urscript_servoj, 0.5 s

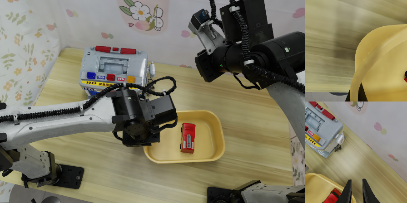R joints 30 86 98 -65 -2 -12, 318 -117 298, 51 35 -79, 66 -75 9, 17. L joints -64 97 77 -64 4 -75, 133 9 112, -1 -13 -99, 19 -97 13, 2. Camera -26 -35 741, 42 6 -90, 14 -99 0
servoj([0.5298, 1.4923, 1.7134, -1.1359, -0.0419, -0.2069]) # right
rq_move(209) # right
servoj([-1.1226, 1.6870, 1.3492, -1.1202, 0.0639, -1.3172]) # left
rq_move(249) # left

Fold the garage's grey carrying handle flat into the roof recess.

servoj([0.0963, 1.3465, 1.6829, -1.3989, -0.0304, -0.0439]) # right
rq_move(139) # right
servoj([-1.0172, 2.1527, 1.9209, -1.2144, 0.0351, -1.3296]) # left
rq_move(255) # left
